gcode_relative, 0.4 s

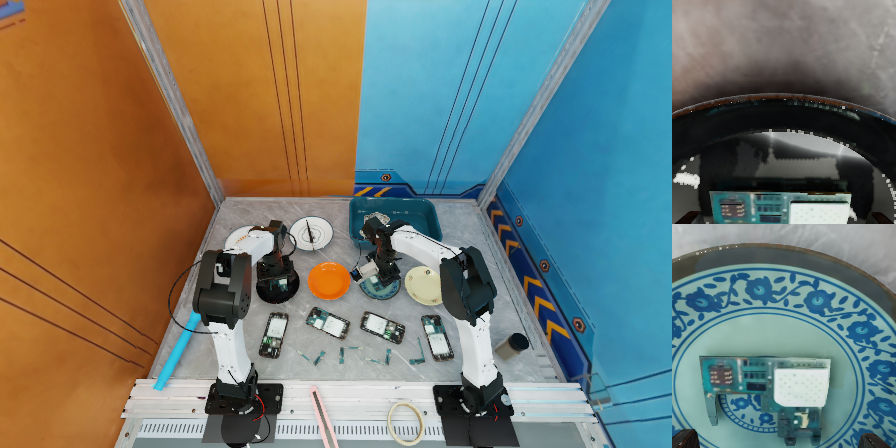R 356 -89 40, 2 0 -100, 92 40 2, 70. L 343 261 21, -2 0 -100, 24 -97 -1, 74. Camera -125 64 874, 65 0 -76, 1 -100 0

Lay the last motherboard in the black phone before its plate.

T1 G91 G1 X0.1 Y0.3 Z-0.5 A-0.3 B-0.1 C-0.1 S70.3
T2 G91 G1 X0.0 Y0.0 Z0.1
